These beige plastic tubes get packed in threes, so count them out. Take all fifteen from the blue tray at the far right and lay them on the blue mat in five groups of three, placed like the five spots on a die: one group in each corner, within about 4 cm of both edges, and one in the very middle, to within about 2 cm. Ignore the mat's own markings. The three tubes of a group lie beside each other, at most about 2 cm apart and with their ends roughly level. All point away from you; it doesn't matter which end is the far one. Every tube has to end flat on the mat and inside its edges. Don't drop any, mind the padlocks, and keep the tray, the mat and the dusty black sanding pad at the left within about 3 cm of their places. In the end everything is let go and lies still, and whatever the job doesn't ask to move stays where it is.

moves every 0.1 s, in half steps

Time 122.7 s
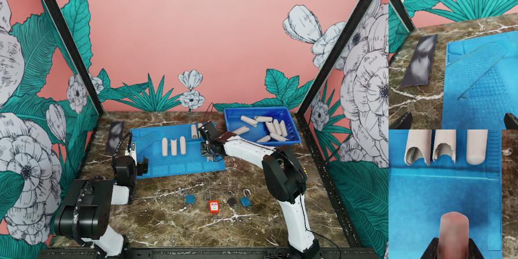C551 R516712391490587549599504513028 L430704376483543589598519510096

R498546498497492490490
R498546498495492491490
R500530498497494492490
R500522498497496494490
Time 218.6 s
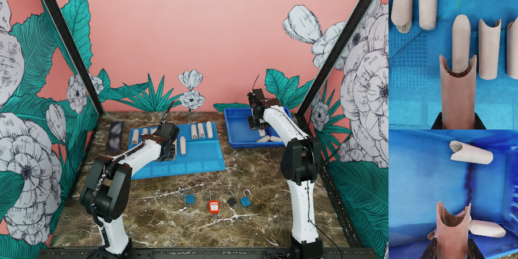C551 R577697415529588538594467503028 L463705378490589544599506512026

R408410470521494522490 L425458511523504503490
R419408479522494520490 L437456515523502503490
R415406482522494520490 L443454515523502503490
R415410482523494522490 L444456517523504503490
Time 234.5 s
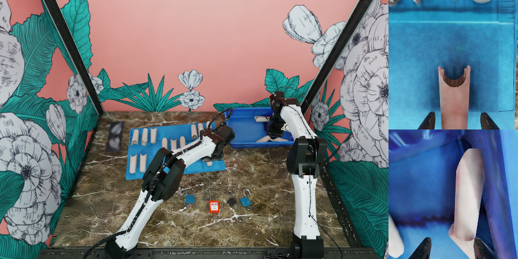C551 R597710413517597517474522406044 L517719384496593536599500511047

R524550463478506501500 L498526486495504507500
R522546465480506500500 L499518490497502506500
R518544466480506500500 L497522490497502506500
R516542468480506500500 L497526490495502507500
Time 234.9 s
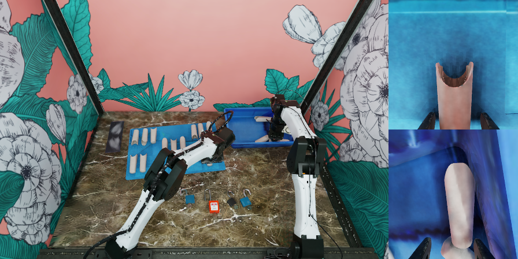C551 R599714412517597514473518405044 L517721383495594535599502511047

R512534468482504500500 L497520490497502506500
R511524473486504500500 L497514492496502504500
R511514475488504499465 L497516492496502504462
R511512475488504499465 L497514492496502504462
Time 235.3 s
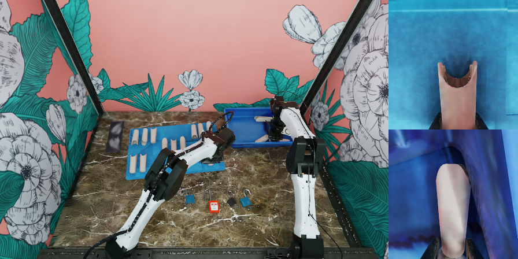C551 R599716412517598512473516405025 L517722383495594535599502511028

R511512475490504499482 L495514493496502504479
R511512475488504499488 L495514493496502504483
R511512475488504499488 L495514493496502504483
R511512473488504499488 L495514493496502504483
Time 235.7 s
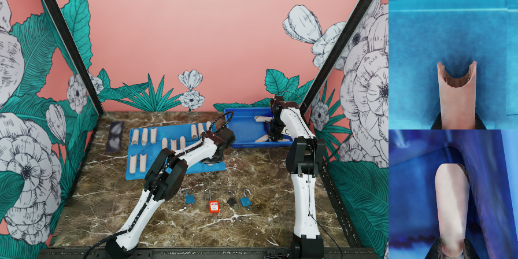C551 R599716412517598512473516405022 L517722383495594535599502511027

R510478481496504498490 L500486496502502500490
R511446487504504500490 L504456502506502495490
R509406493510498499490 L505414506511502493490
R508364497518494498490 L505374509515502488490
R500350496520484496490 L477366509517502488490
R493354489517474494490 L451368512517502488490
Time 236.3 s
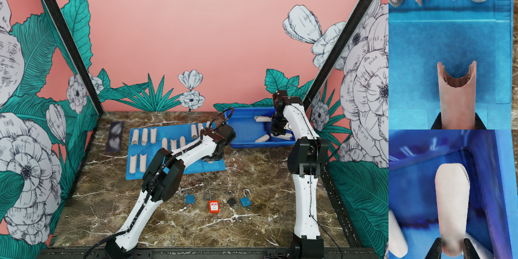C551 R599704414517597520477523406022 L517713383497593537600500510027

R486380481511470493490 L430394504515502492490
R471414475501466492490 L410432506511502495490
R452440469495462491490 L404460509510502497490
R440450467491462491490 L410468508509502495490
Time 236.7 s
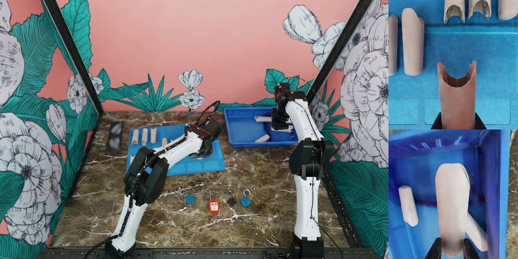C551 R594695413517595525493526404022 L502706382495592539599501511027

R436450465493462493490 L419464509513504492490
R440448465495462493490 L423458509517506490490
R444448464497464492490 L424456509517506490490
R443454460497464492490 L425460511519506490490
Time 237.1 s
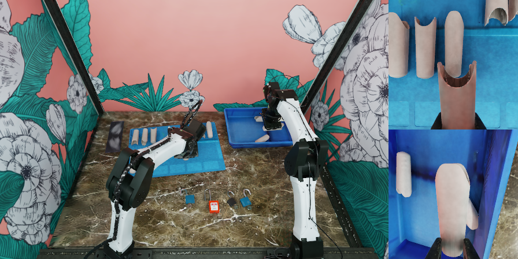C551 R583692410514596525512524404022 L487705382494591541599501511027

R441464460497464492490 L425462513519506490490
R442470464499464492490 L424468509517506490490
R440472469503464494490 L425470511517506490490
R440470471507464493490 L423470511519508490490
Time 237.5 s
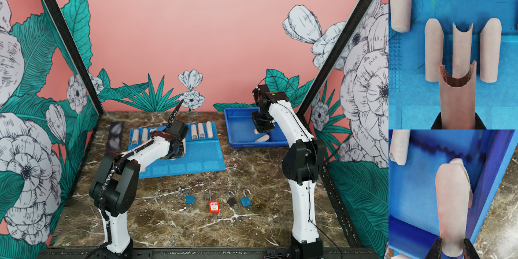C551 R572692405512596525531520407022 L472705381495590544599500512027

R440468473509464493490 L424472509519508490490
R437466475511462493490 L426474506519508492490
R435468475511462493490 L428478506519508494490
R445472476509466493490 L438480507517510494490
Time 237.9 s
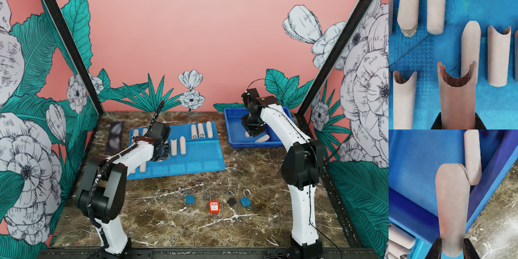C551 R560692402509595529549521415022 L458706380495589546599499513027

R441474475511464493490 L452494505511510495490
R439476473511460491490 L464506504507510495490
R449474476511466491490 L480506502506510495490
R443472478513464490490 L492510501504508496490
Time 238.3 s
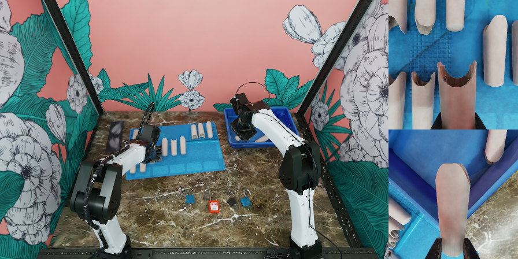C551 R549693398505595532565521427021 L451709380495589545599500511027

R441474477513464490490 L500514502502506496490
R455476477513470490490 L502514502501506494490
R449476476513466490490 L502514500501504494490
R445476476515464490490 L500506500503504494490
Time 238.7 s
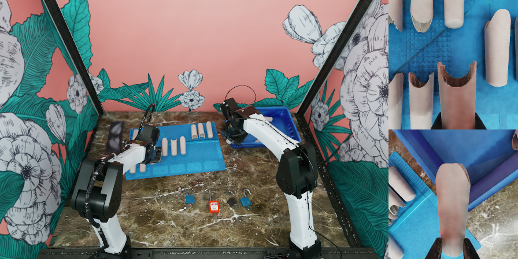C551 R538694394502594535578521441021 L451711379496590544600500510027

R456474481513470492490 L500500502506502495490
R447476478515466492490 L500500502506502495490
R443478478517464490490 L500498502506502495490
R454478481515470490490 L500498502504502496490
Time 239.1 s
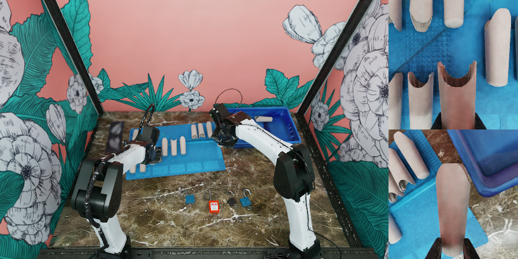C551 R527696390498592538588520457021 L451711379496590544600500510027

R447478480515468492490 L500498502506502495490
R443480478517464492490 L500498502506502495490
R456484481515470490490 L500498502506502495490
R449488478515468490490 L500498502504502496490
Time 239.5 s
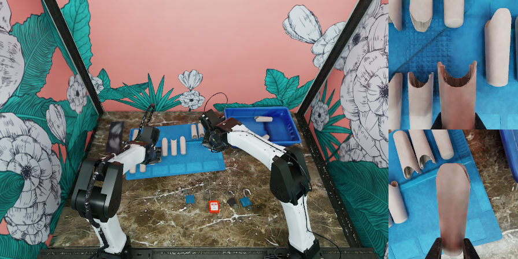C551 R517697386493591541595518475021 L451711379496590544600500509027

R443490478517466490490 L500496502504502496490
R454494481515470490490 L500496502504502496490
R458506481513470488490 L500496502504502496490
R464514484511472489490 L500496502504502496490
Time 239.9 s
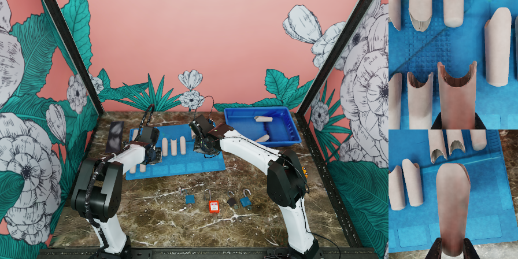C551 R507697382488589544598517493021 L451712379497590544600499509027

R470522487509476489490 L500496502
R479524490507482489490 L500496502
R489532493505486487490 L500496502
R500540496501490488490 L500494502
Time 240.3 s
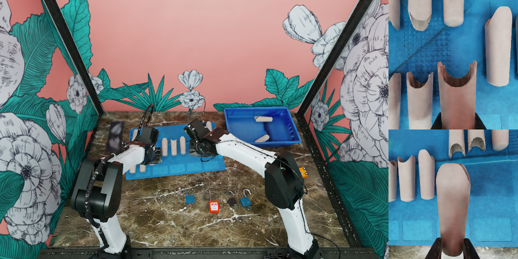C551 R502698380485588546599515504021 L451712379498590544600498509027

R508542497498492486490 L502492504
R510540497499494488490 L502490504
R507538495499494488490 L502490504
R507534495499496490490 L502492502
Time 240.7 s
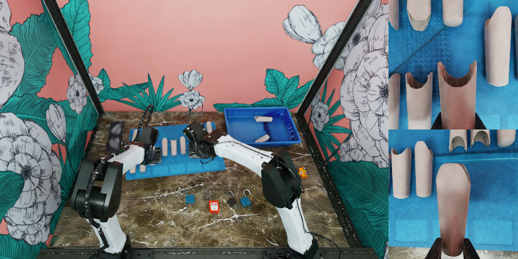C551 R502702380487589544599511507021 L451712379498590544600498509027

R505536493499496490490 L502492502
R507534493499496490490 L502492502
R507528495499498492490 L502492502
R510522497499500492490 L502492502
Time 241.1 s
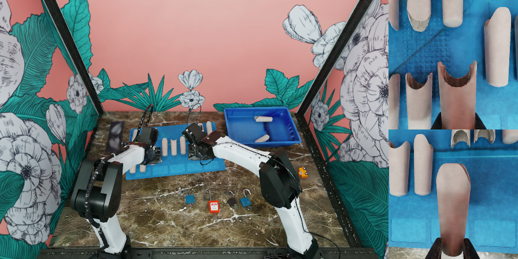C551 R501704379487589543599510509021 L451712379498590544600498509027

R510520497499500494490 L500492502
R510518497499500494490 L500492502
R510518497499500494490 L502492502
R510518497499500494490 L502492502
R510518497499500494490 L500492502
R510518497499500494490 L500492502
R510518497499502494490 L500492502
R510518497499502494490 L500492502
R510516497 L500492502
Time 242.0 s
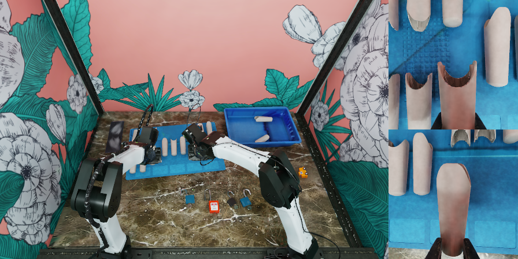C551 R501704379487589543599509510021 L451712379498590544600498509027

R510514497 L500492502
R508514497 L500492502
R508512497 L500492502
R508510499 L500492502
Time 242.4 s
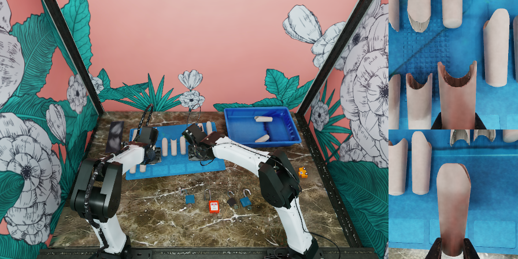C551 R502705379488589543599509510021 L451711380499589545600497508027

R508510499 L500496500
R508510499
R508510499
R508510499
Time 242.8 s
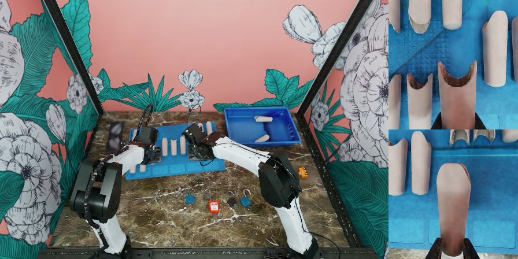C551 R502705379488589543599509509021 L451711380499589545600497508027

R506510499
R504508500
R502506498
hold
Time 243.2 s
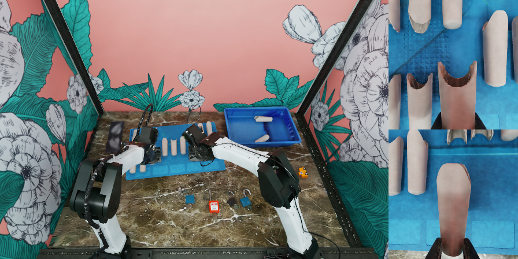C551 R502706379489589543599507509021 L451711380499589545600497508027

hold
R502506498
R502512498498500498490
R502516498
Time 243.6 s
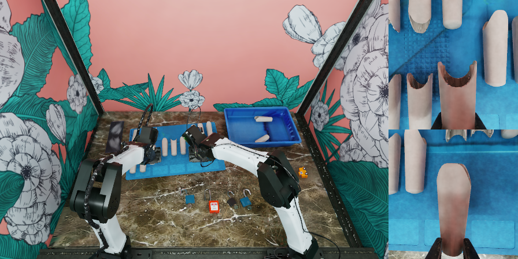C551 R503707379490590543599507509021 L451711380499589545600497508027

R502518498498500496490
R502518498
R502514498
R502508498
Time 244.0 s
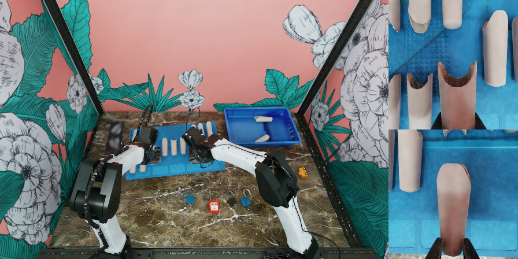C551 R503710379491590542599506509021 L451711380499589545600497508027

hold
hold
hold
R502506498488500497490 L499510494496500502490
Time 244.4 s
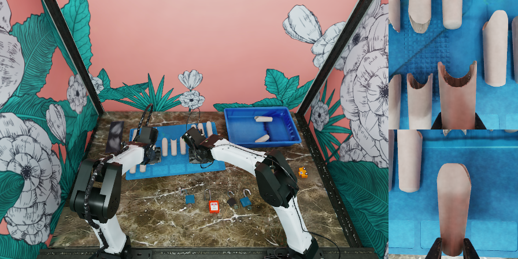C551 R503710379491590542599505509021 L451711380499589545600497508027

R503512494477500495490 L499520490492502503490
R503516492467500492490 L498534482486502504490
R506516485461500492490 L497550476481504506490
R514516482465500492490 L497558474479502506490
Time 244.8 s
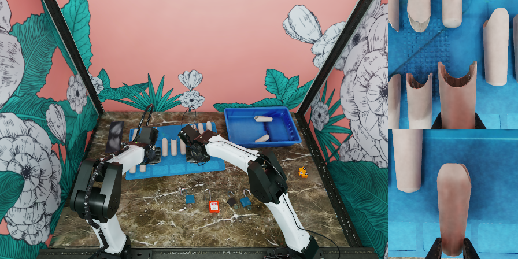C551 R501713379494595532600503509021 L451712379498590544600498508027

R522520477473500493490 L497562472477502507490
R521522475479500494490 L495556474478502504490
R516518480483500496490 L495550474480502504490
R512522484485500496490 L497548476482502504490
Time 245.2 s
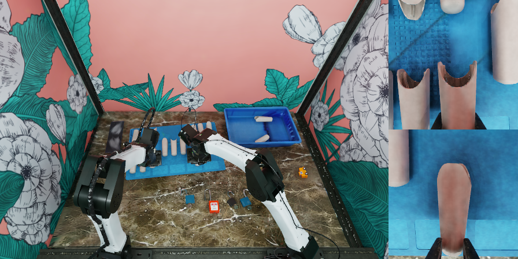C551 R502716377497597525600501509021 L451717378498592540600500507027

R513526486487500495490 L497550476482500504490
R509516491490500497490 L497544478482500504490
R509514491490500499490 L498538480484500504490
R509514491490500499514 L498530482488500503514
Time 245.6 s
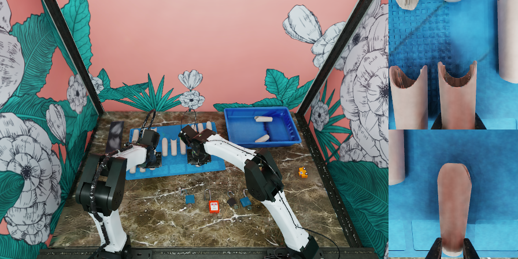C551 R503716377498597525600500509022 L451719377497593537600500507027

R509514491490500497508 L498526484488500503508
R509514491490500497505 L498526484488500503506
R509508491492500499500 L498526484488500503500
R507498493494500501500 L498526484488500503500
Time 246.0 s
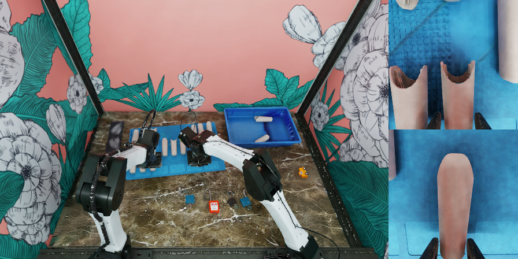C551 R503719376499597523600499509029 L451720377497593537600500507035

R506494495494500501500 L498526484488500503500
R506494495494500501500 L498522484490500503500
R504462500499502506500 L500482498502500500500
R501430506505502511500 L499444510514500498500
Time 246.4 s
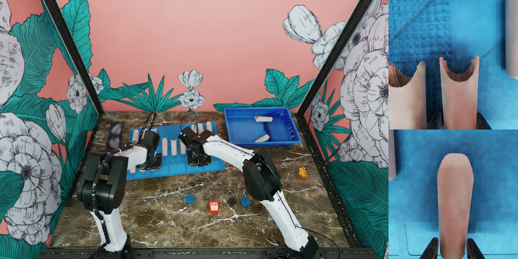C551 R503719376499597523600499509029 L450721376497594534600501507035

R504390514510508515500 L498400520520500498500
R504350520512514521500 L497360529526500497500
R504358520512512519505 L497382529522500497508
R517354526514524520505 L492374521520500500508
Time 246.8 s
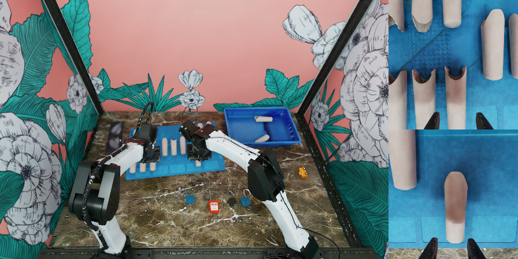C551 R502708379495596528600504506032 L451707379498590543600499507039

R535366526512536519500 L484374504514500500505
R554390532510542517506 L475386473512500501506
R567406537512544517506 L470396451516500502506
R573416538512542515500 L468422429514500502500
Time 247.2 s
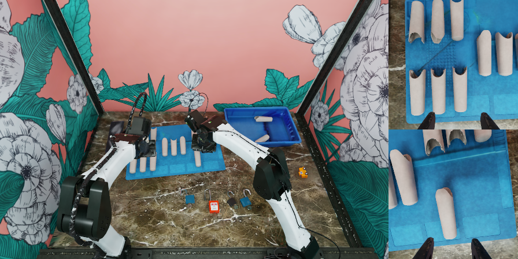C551 R508698385495594532599509489039 L448691375498587550600498507047

R553430526512530513500 L477460442508500501500
R550440529512530513505 L475480440504500502500
R556450530512530515505 L473486437506502503500
R560450535514534515500 L471482423508502503500
